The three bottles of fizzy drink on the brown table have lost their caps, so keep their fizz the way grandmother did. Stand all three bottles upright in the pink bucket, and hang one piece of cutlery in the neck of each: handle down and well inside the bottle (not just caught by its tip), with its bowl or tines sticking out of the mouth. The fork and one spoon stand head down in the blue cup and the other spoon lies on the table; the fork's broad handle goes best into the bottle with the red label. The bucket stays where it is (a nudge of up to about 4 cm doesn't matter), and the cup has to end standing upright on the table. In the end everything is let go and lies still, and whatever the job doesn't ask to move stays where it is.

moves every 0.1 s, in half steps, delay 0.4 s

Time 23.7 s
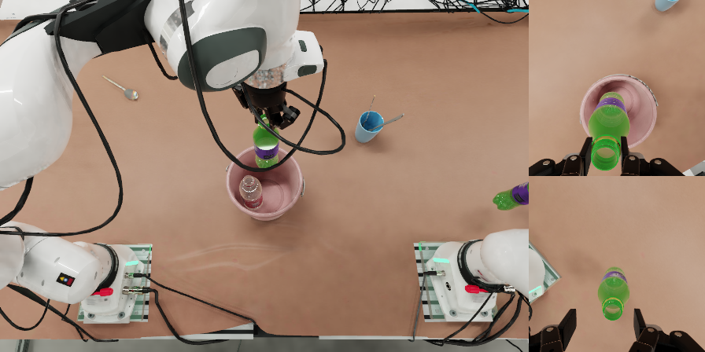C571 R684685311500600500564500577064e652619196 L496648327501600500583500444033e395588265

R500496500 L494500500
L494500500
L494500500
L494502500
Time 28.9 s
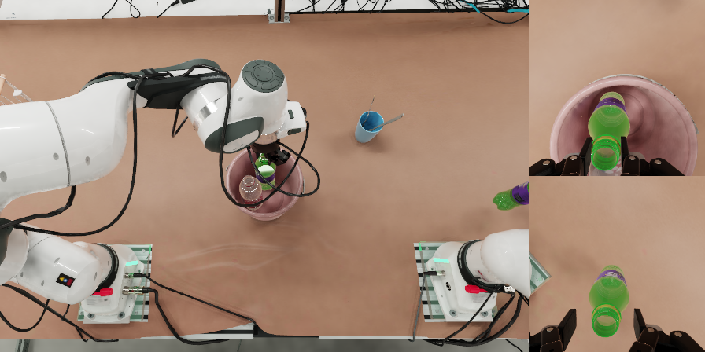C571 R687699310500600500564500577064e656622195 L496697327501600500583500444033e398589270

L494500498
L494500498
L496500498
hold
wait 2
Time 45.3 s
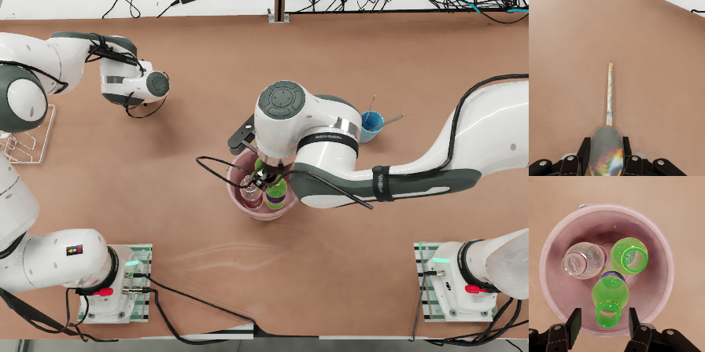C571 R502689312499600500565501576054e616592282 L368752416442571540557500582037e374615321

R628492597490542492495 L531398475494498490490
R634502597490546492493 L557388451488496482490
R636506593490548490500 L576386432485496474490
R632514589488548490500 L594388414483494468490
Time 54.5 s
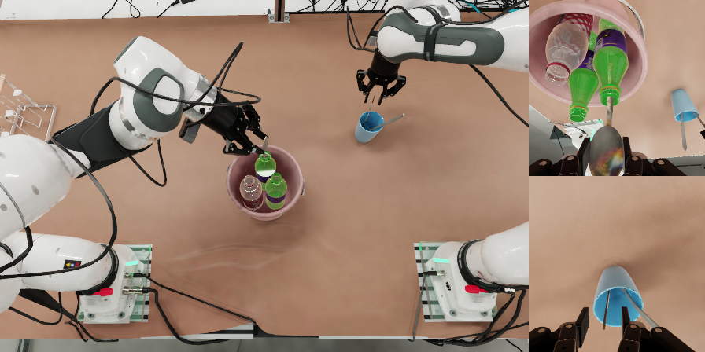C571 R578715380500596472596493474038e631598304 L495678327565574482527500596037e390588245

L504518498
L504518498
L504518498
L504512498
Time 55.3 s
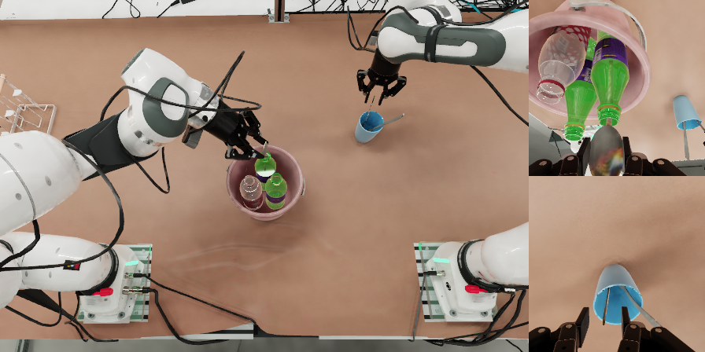C571 R578714380500596472596493474038e631598303 L495685327565574482527500596037e391587248

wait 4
R500500502500500502462 L502498502500500500517
R500500502500500502462 L502498502500500500517
R500500500498500500463 L502498502500500500517
R502500500498500500478 L502498502500500500512
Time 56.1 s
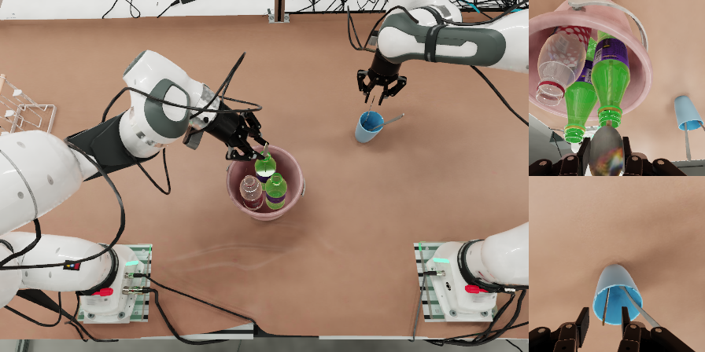C571 R578714380500596472596493475038e631598303 L495685327565574482527500596037e391587249

R500500500498500500493
hold
hold
hold
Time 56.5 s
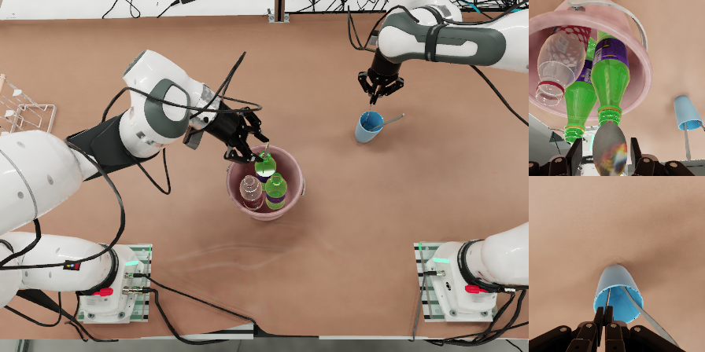C571 R578714380499596472596493475003e631598303 L495685327565574482527500596054e391587249

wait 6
L476490505
L456480511
L440464515504502500500
L430450514508504498500
L438444507526514497500
L448442497544524495500
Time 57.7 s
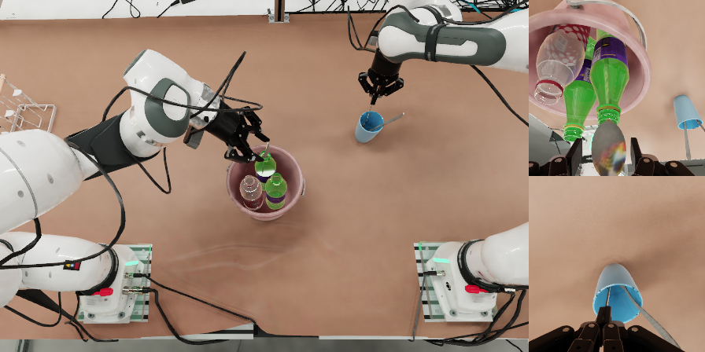C571 R578714380499596472596493475003e631598303 L495685328566573482527500596054e391587249

L462442487558532497500
L470440479566534498500
R500476500 L479438477570534498500
R500452498 L482436480572534498500
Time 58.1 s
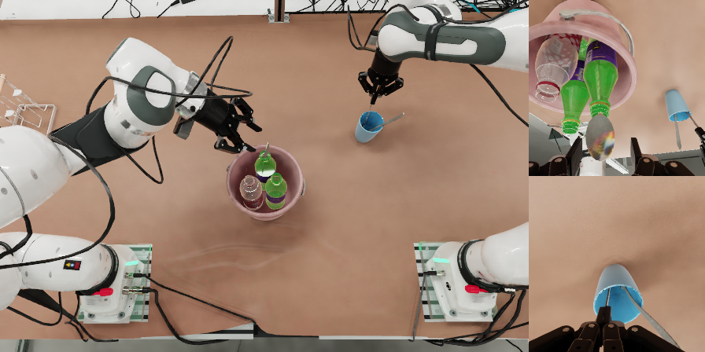C571 R578714380499596471596493475003e631598304 L490678333568572485531490595054e389588244

R500416500 L484436482572534500500
R502386498 L484436484572534502500
R502364494 L484436486572534504500
R504356492 L484438488572534506500
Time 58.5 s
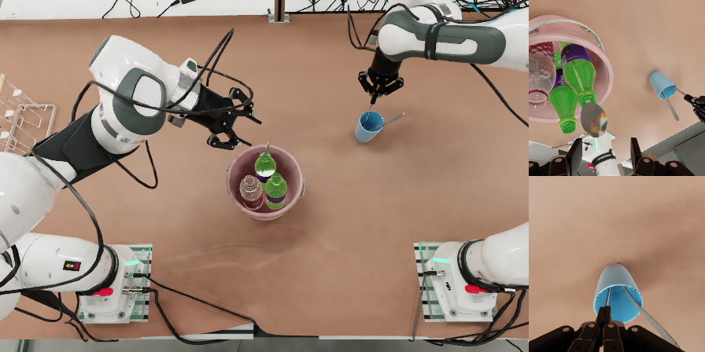C571 R578713380499596471596493475003e631598303 L490668332568573497547459579054e387590234

R504364482500502504497 L484440488572532510500
R505378474496504510497 L484442488574532514500
R507400466479510526497 L486444488574532518500
R509418460467516539497 L488446488574530520500
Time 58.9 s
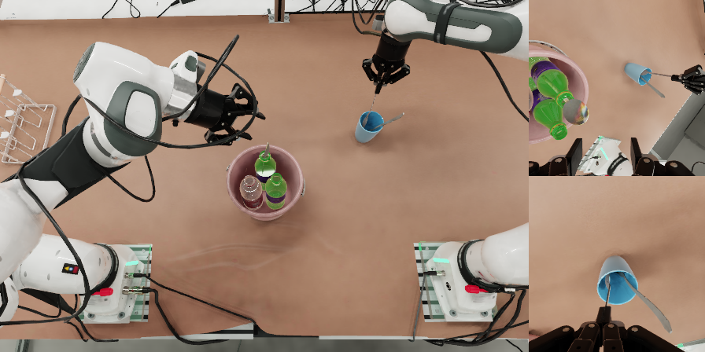C571 R578696381499595470597493475003e631596300 L492658331570571510558435549054e384593224

R511432456459520549497 L492448488574530522500
R513440456457522553497 L494448488574530522500
R509442452455522555497 L498450488571530526500
R505444448455522553497 L500452488571528528500
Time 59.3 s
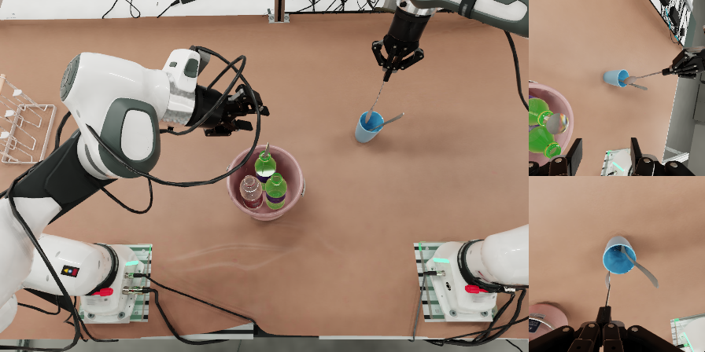C571 R576678376487591461596502472003e633593295 L494648331569568524567427513054e382597218

R501448446453522553497 L504454488571526530500
R501452444453522553497 L508454488571526532500
R501454442451522553497 L512456488569526534500
R501456440451522553497 L514458490569524536500
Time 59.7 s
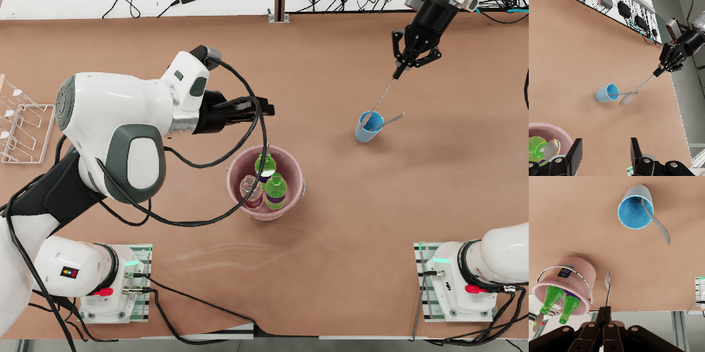C571 R578666369456570444588522459003e638593296 L496641330567564537574436476054e381600213

R501454440451522553497 L516460492569522538505
R501454438449524553497 L516462496569520542505
R501454438449524551497 L516464500569518544505
R502454436449524551497 L518466502569516546500
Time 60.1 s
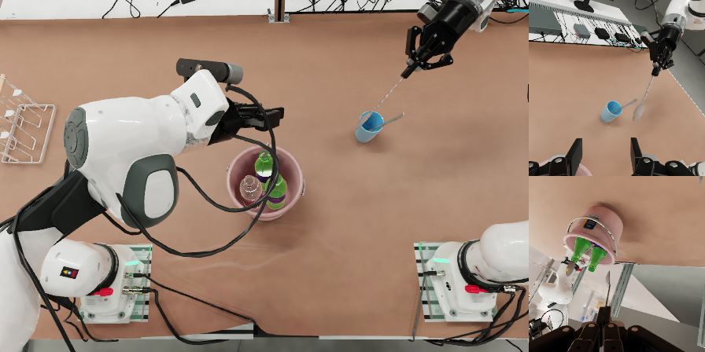C571 R578656361433538435575535443003e642594297 L501635328565559549575461447054e382602209

R501458438453522545497 L520468504567514548500
R499462440455520541497 L522470505567512550500
R497472446463518531497 L524472505567510550500
R497478450469516521497 L526472505567508552500
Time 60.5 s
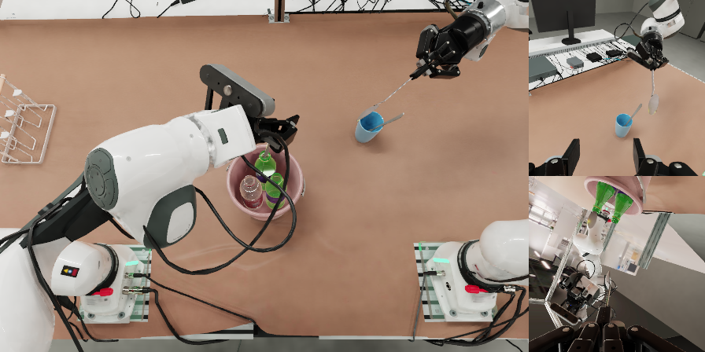C571 R578646354422498438557538427003e645594297 L508631325561552559571496430059e385605207

R495486458478512511497 L528476503567506554500
R495488464484510506497 L530476503567504556500
R495494470490506500497 L532476505567502558500
R495498474494504496497 L534478505567500558500
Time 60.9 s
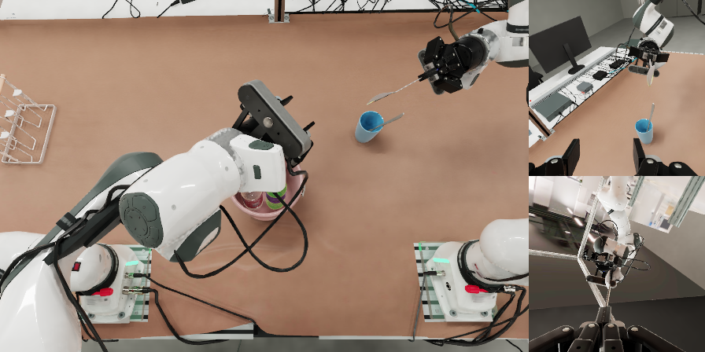C571 R579640349422468447543534416003e646594296 L515629323557546568560534428059e392609203

R497502478494504494497 L534478507565498560500
R496504480494504492497 L534480505563496562500
R494506480494504492497 L534478505563494563500
R494506480494504492497 L536476505561492563500
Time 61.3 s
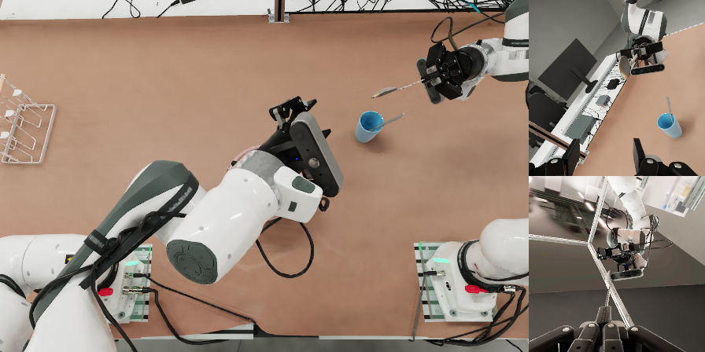C571 R579638347422461450539532414003e646593295 L524628320551538577541568439059e401616199

R494504482496504492497 L536476505561490563500
R494504488496502494497 L538474505561488563500
R494506496496502494497 L538474505558486565500
R494506502 L540472505558484565500
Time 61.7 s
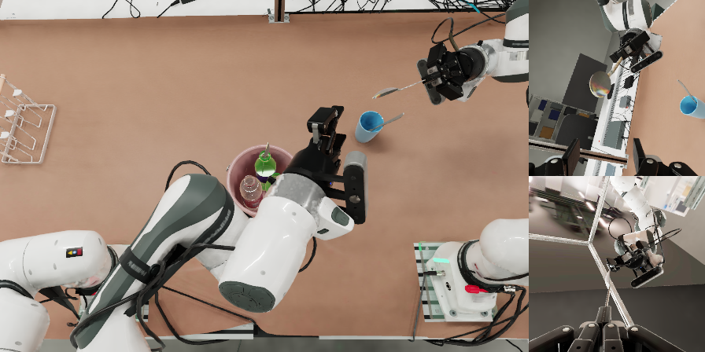C571 R579638346422461451539532413003e646592294 L533628318544530584514591460059e411625196

R496504506 L538470505554484565500
R500502506 L538470505553484563500
R500502504 L528470513545484553500
L520468518539484545500
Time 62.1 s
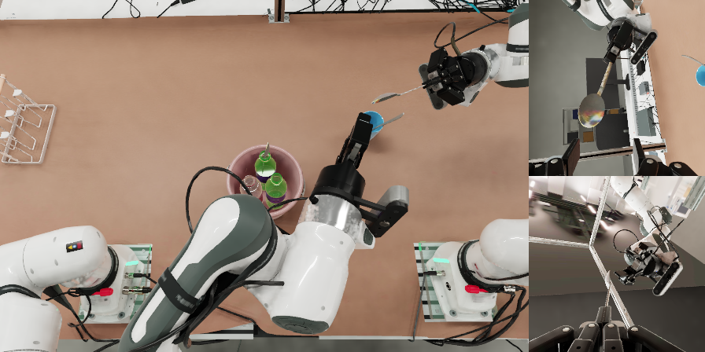C571 R578639344420462453538530413003e645591291 L542629315535522591483597484059e419633197

L513470532529486531500
L509470544522488517500
L499470538518490508500
L491470530516490504500
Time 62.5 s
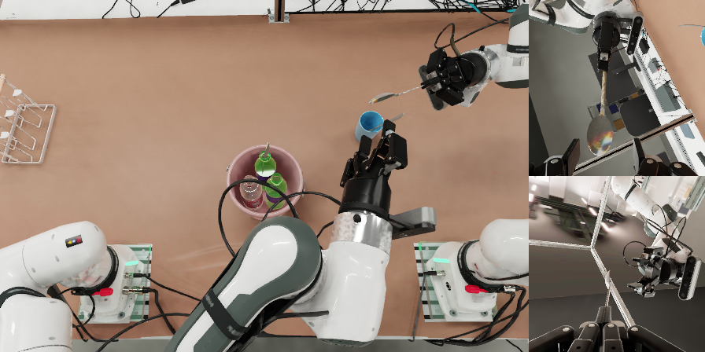C571 R578639344420463453538529412003e645591291 L549629315528513595456590500059e427638199

L486472518514492504500
L484474510514492504500
L482474508514492504500
L482476508514492502500
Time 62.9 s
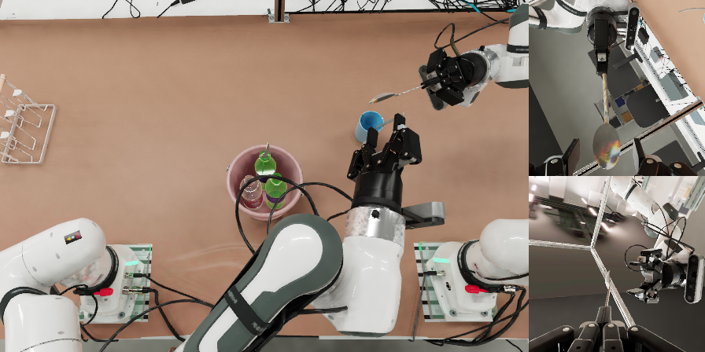C571 R578639344420463453538529412003e645591291 L552628319525511596450587503059e431640202

L482476508512492500500
L486480506510494500500
L492486506506496500500
L496492504
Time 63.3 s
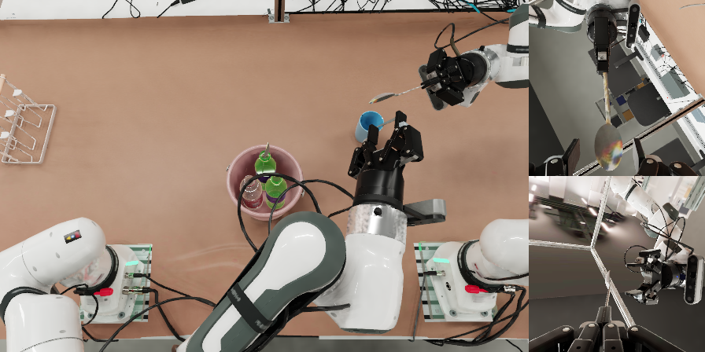C571 R578639344420463453538529412003e645591291 L552628319524510597449586504059e432640202

L498498504
hold
hold
hold
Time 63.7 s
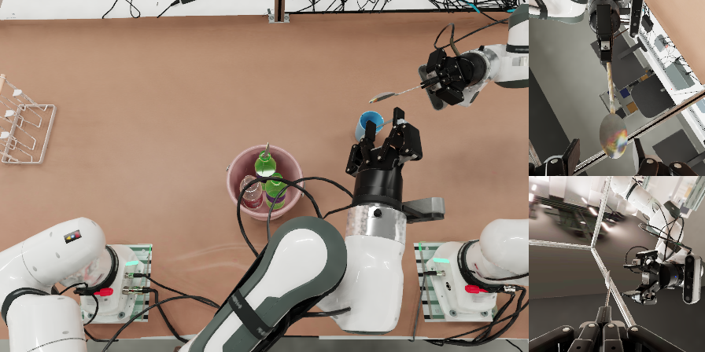C571 R578639345420462453538529412003e645591291 L550625320522505598448585507059e432642202

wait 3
L502506514500502492500
L499508530500504488500
L501510542502506486500
L501512546502506488500
L499514536502504490500
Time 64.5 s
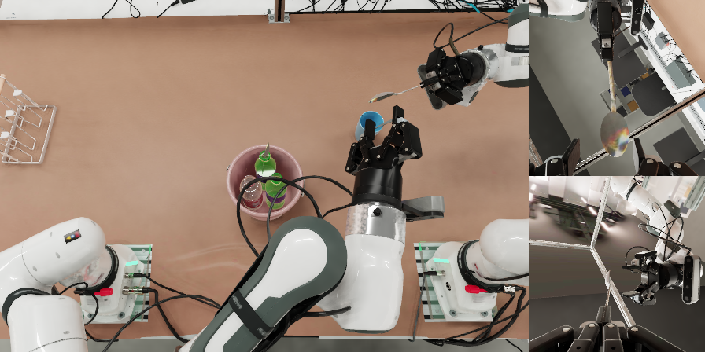C571 R578639345420462453538529412003e645591292 L550625320521505598449586507059e433643202

L501514528502502494500
L504514520
L504512516
L506510512
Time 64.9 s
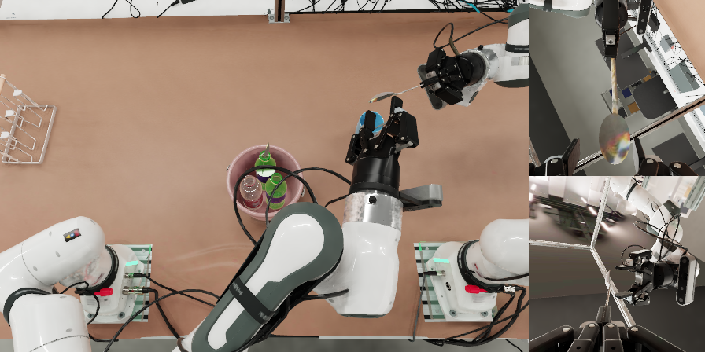C571 R578639345420462453538529412003e645591292 L550625327523504597454589507059e435643204

L508508512
L508508514
L510508516
L512510516
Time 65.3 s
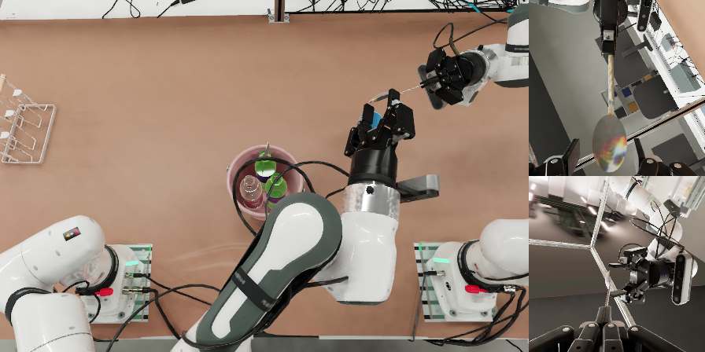C571 R578639345420462453538529412003e645591292 L550626329522503597455589507059e436643205

L512508510
L512508504
L510506500
L510506498
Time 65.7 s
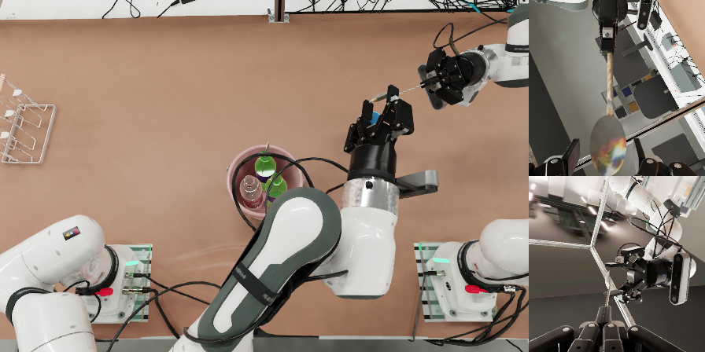C571 R578639345420462453538529412003e645591292 L550626332522503598455589507059e437643206

L510506498
L508506500
L504504500
hold
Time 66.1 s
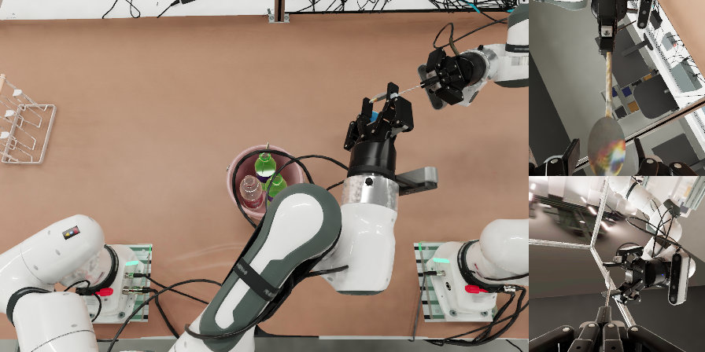C571 R578639345420462453538529412003e645591292 L551626332522503597455589508059e437644207

hold
hold
hold
hold
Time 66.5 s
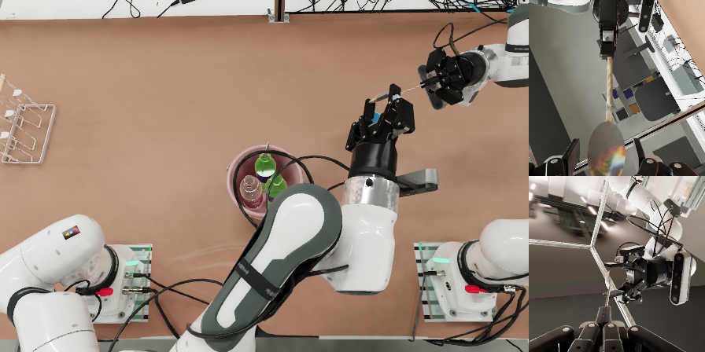C571 R578639345420462453538529412003e645591292 L552627332523502597455589509059e438644207

hold
L498500500500500500460
L498500500500500500460
L498500500500500500460
L498500500500500500460
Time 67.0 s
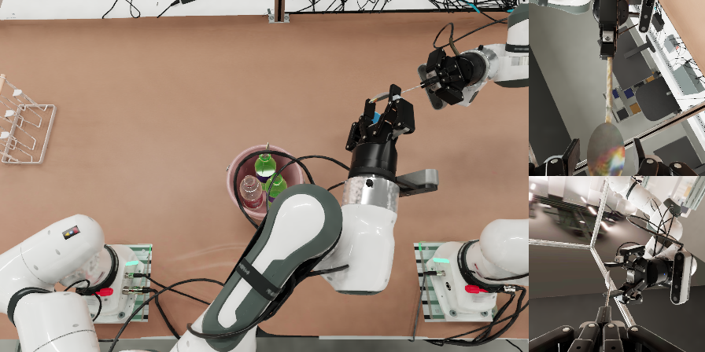C571 R578639345420462453539529412003e645591292 L552627332524502597455589509059e438644207

L498500500500500500462
L498500500500500500462
L498500500500500500462
hold
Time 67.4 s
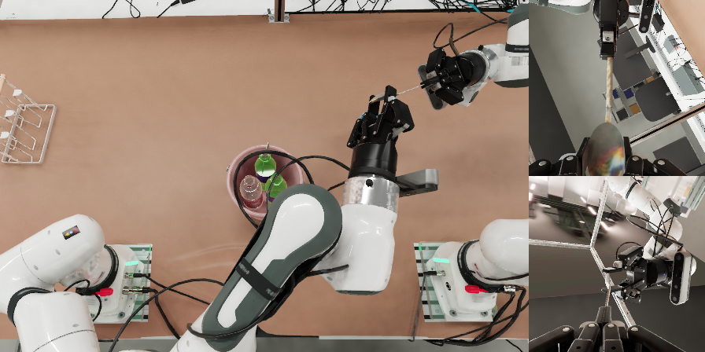C571 R578639345420462453539529412003e645591292 L552627332524502597456589509038e438644207

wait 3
R500498500502500500531
R500498500502500500531
R500498500502500500530
R500500500500500500519
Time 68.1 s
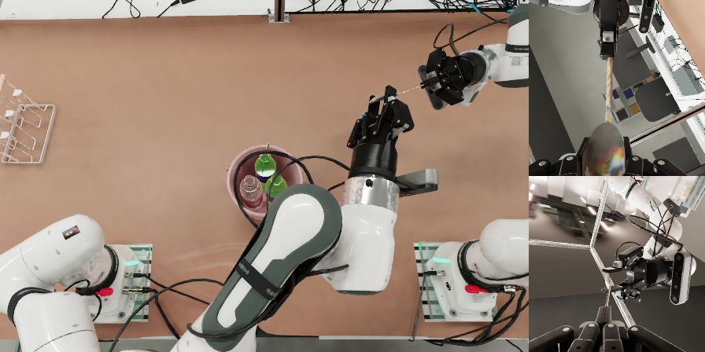C571 R578639345420462453539529412003e645591292 L552627332524502597456589508038e438645207

R500500500500500500507
hold
hold
hold
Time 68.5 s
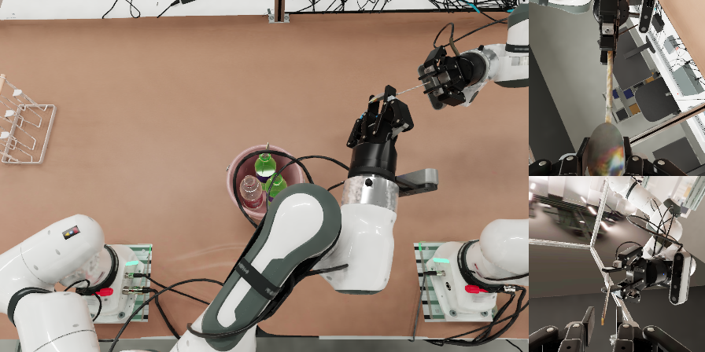C571 R578639345421462452538529412034e645591292 L552627332524502597456589509038e438645207

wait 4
R520508512
R539518525
R559524541508500492500
R569528558514500486500
R562532565527500473500 L484500492498504510490
R552534567539498461500 L470500485496510520490
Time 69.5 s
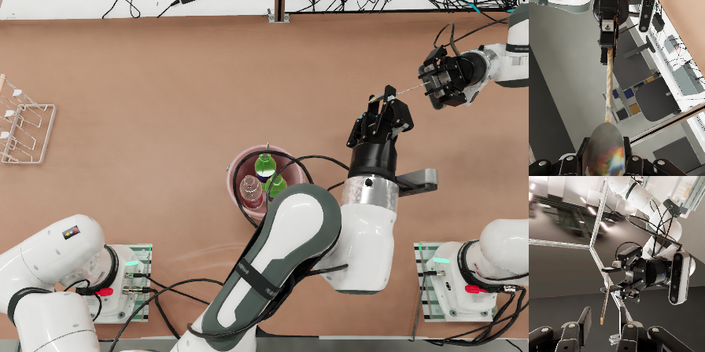C571 R580639345420463452539530413034e646592292 L552627332524502597456589509038e438645207

R531554557547498451500 L443506473491516536490
R513568546553498447500 L421514462485522550490
R501582532555500445500 L405530454478526564490
R497588522555500443500 L397546450472530571490
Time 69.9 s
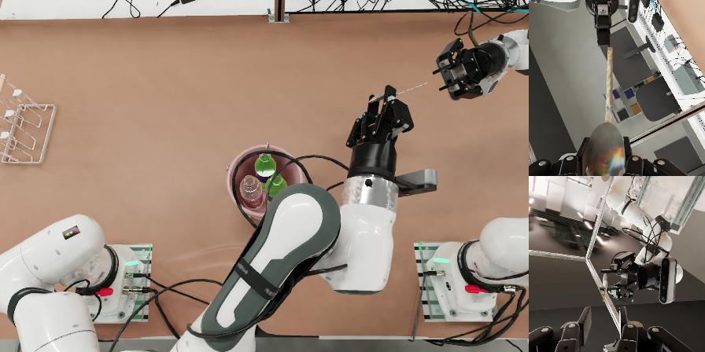C571 R590643351416479449542534416034e648592293 L551626332525502597453587510038e435643205

R496590516555500443500 L399566450468534575490
R496588512557500443500 L405582448466536577490
R496588510557500443500 L413592448466538579490
R496592504557502443500 L417598446468538581490
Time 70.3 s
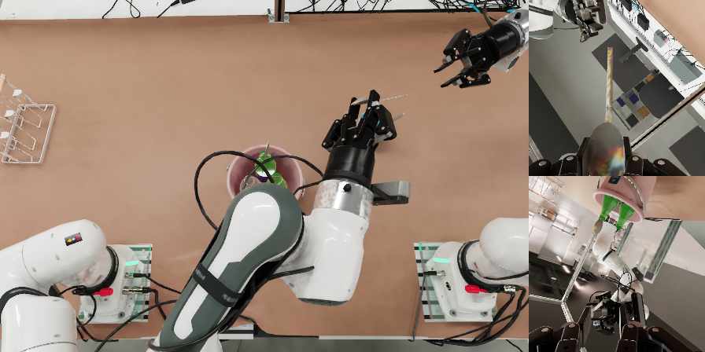C571 R594654357416517448554542427034e647591289 L537622326531510595432572515038e422633200

R498594500557502443500 L419598444470536581490
R500594498555502445500 L421594442474536581490
R504594496555500445500 L435588448478534576490
R506594496555500445500 L445580457482532570490
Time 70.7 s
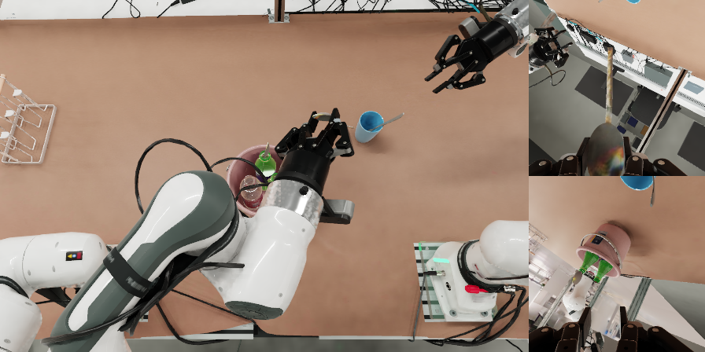C571 R595667361428556458568543441034e642588279 L520628319536533587413545519038e397613202

R508592496555500445500 L467576475487524556490
R508590496555502445500 L482574490491518542490
R506582494549504451500 L500572506495512528490
R504574492541506459500 L512572516498508520490
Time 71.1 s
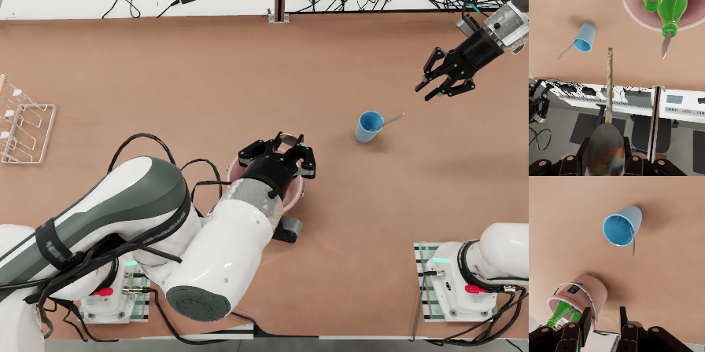C571 R596681364449583478580537453034e637586265 L506638312533555576406515530038e378601211

R502566492527506475500 L518554512500506514490
R500560494514506486500 L522536507502506510490
R500540496506506494500 L524520503502506508490
R500522500502506498500 L524512501502504506490
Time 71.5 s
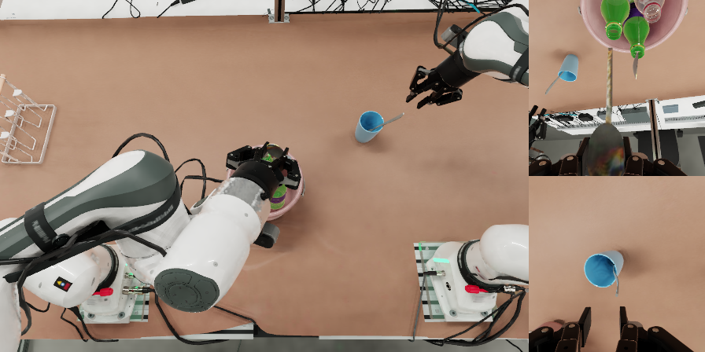C571 R597694365473596502589525463034e632586254 L501646312529563572406503535038e373598216

R496512502500506500500 L522512501504504506490
R492508502 L522512501504504506490
R492508502 L522512501502504506490
R492508502 L520508500
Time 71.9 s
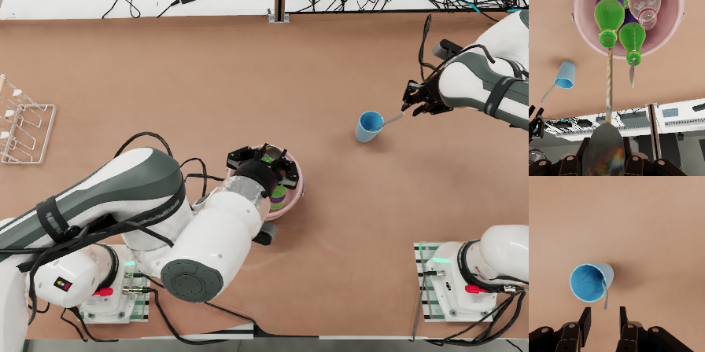C571 R598700364479597508591522465034e630587251 L501649313529564571407502536038e374597217

R492508502 L516500502
R492508500 L510496502
R494506500 L502496502
R498504500 L496498500
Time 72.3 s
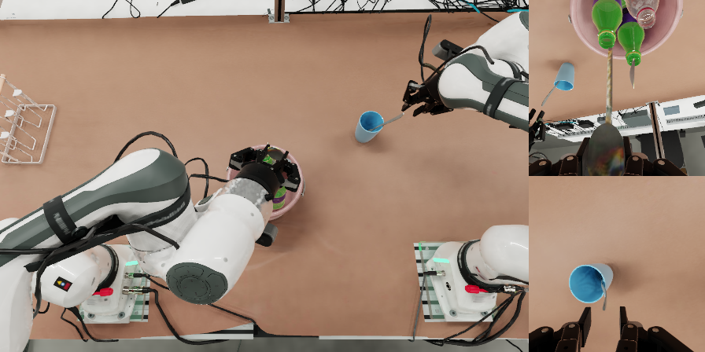C571 R598700364479597509590522464034e631587251 L503651312528564572408498538038e375596219

L494498498
L494498498
L494498498
L492498498
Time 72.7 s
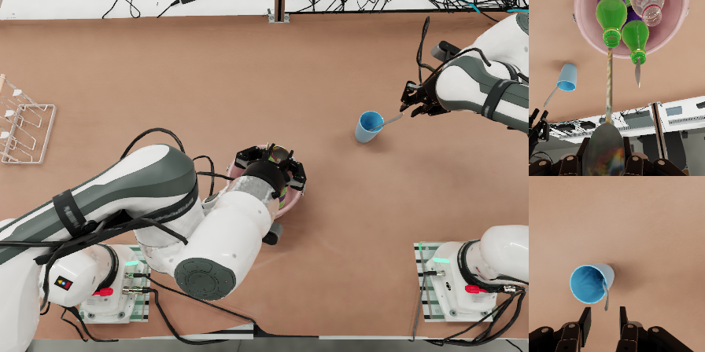C571 R596701364479597509590522462034e631587251 L505651313529564571408499539038e377595220

L492498498
L494498498
L494498498
L496498498
L496496498
L496496498
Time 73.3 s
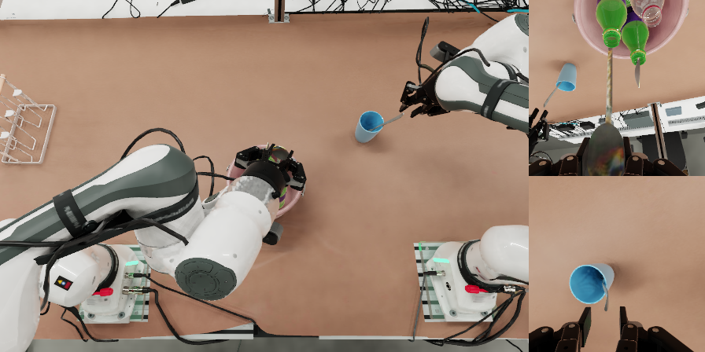C571 R597701364479597508590522462034e631586252 L505651313528564571408498538038e377595220

L496498498
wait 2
L498504498
L498504500
L498504500
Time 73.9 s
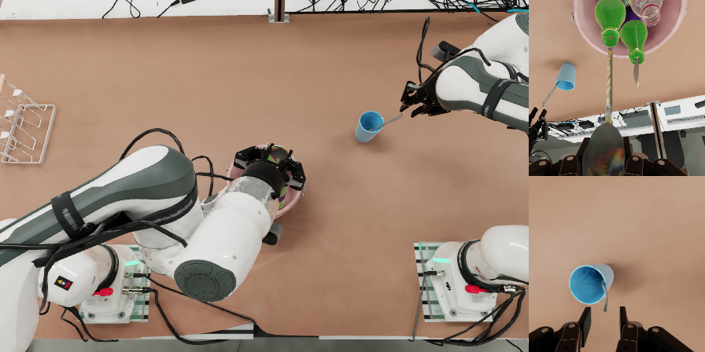C571 R597701364479597509590522462034e631586252 L504650313528564572407498538038e377596220

L498504500
L498510502500498498490
L498514502
L500512502
L500512504
L502512504502500496490
L504508504
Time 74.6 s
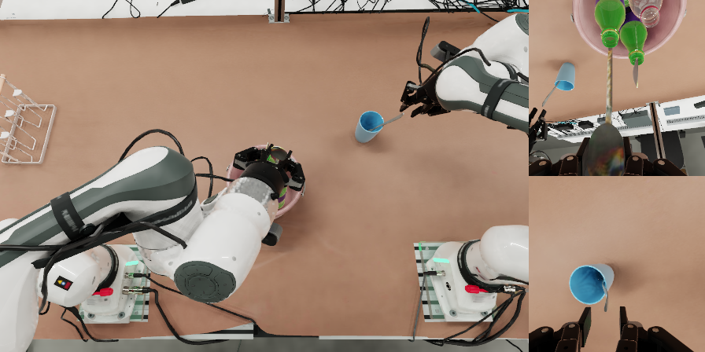C571 R597701364479597509590522462034e631586252 L504651313527564572407498537038e376596220

L506504504
L506500506
L506496506
L506496506
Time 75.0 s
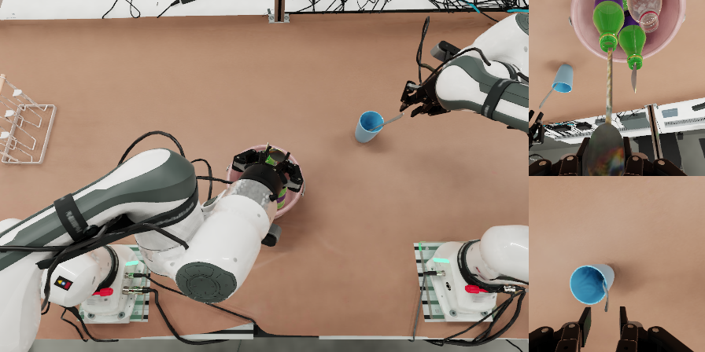C571 R597701364479597509590522462034e631586252 L503653312527564572407499536038e376596219

L504496508
L502496508
L502498506
hold
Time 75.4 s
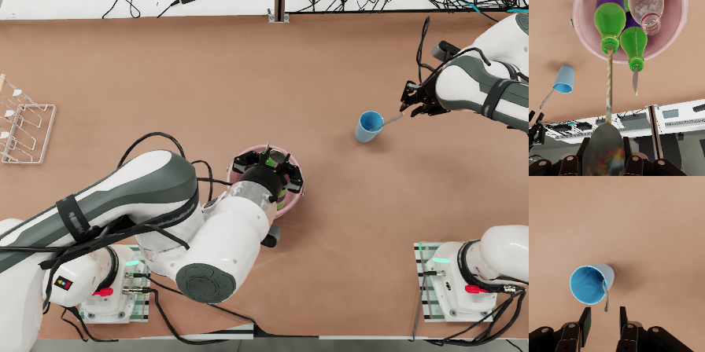C571 R597701364479597509590522462034e631586252 L503654312528564572407499537038e377596219

hold
hold
hold
R496514502 L500508498
